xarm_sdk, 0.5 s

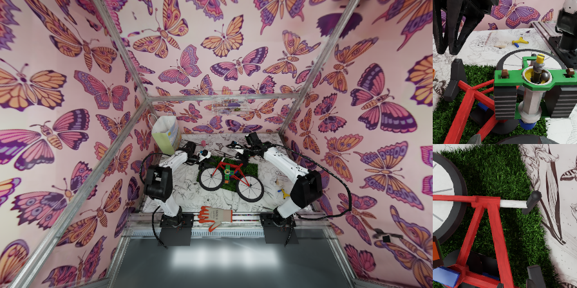R 346 -77 193, 29 53 -79, 90 -43 5, 15. L 285 79 199, -14 -96 -25, -99 15 0, 41. Camera -116 49 883, 64 1 -77, 0 -100 -2
right.set_servo_cartesian([346.4, -77.2, 193.0, 176.7, -37.4, 66.5])
right.set_gripper_position(134)
left.set_servo_cartesian([285.3, 79.0, 199.1, 179.9, -75.8, -98.4])
left.set_gripper_position(371)

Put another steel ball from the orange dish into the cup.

right.set_servo_cartesian([415.4, -121.5, 154.0, 177.2, -30.8, 64.1])
right.set_gripper_position(142)
left.set_servo_cartesian([285.5, 79.0, 198.9, 179.7, -75.9, -98.2])
left.set_gripper_position(364)
